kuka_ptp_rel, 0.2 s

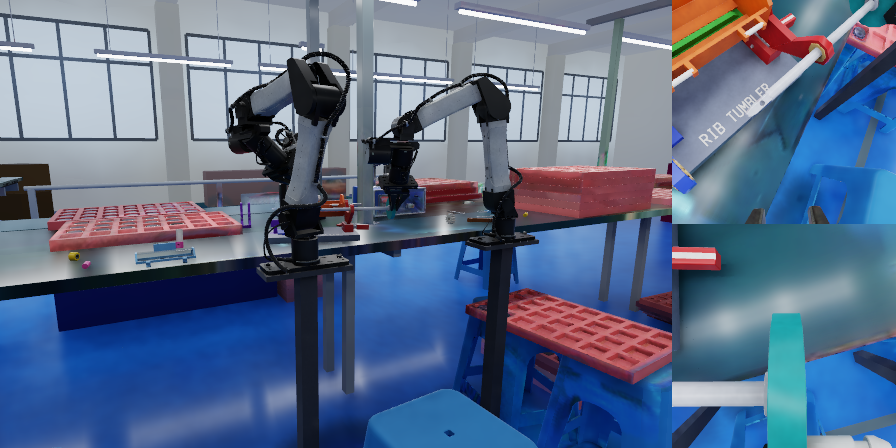R joints 71 99 73 -64 23 87, 162 -36 110, 38 -10 -92, -27 -96 0, 10. L joints 17 73 58 -80 48 76, 208 243 189, 16 -72 -67, -86 -44 26, 19. Camera -882 649 288, 89 -42 -18, -43 -90 0

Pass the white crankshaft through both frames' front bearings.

R: PTP_REL {A1 0.27, A2 1.03, A3 1.09, A4 -0.05, A5 0.42, A6 0.32}
R: GRIP(0.0)
L: GRIP(20.4)
